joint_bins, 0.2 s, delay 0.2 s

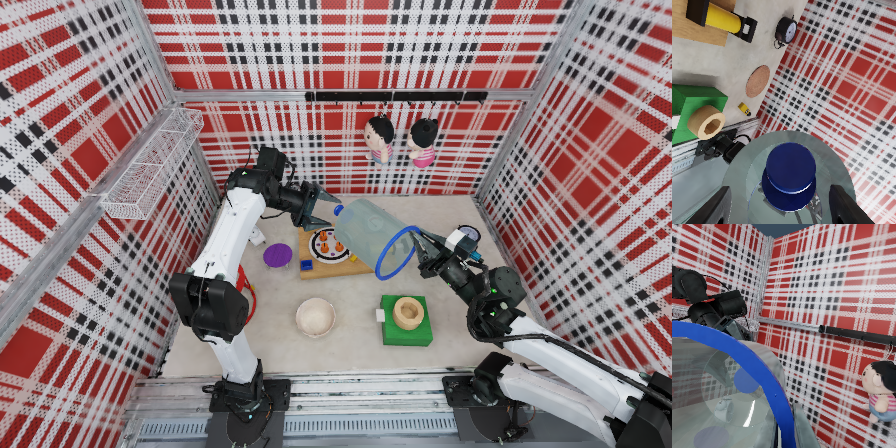R joints 36 49 26 46 -9 -9, 245 -99 369, 65 66 38, 64 -75 19, 11. L joints -11 99 110 -70 58 -58, 343 90 336, 9 -89 -46, 44 -38 82, 64. Camera -140 91 837, 66 -2 -75, -2 -100 1

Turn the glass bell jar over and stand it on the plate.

128 128 128 128 128 128 0 125 128 125 134 127 124 170
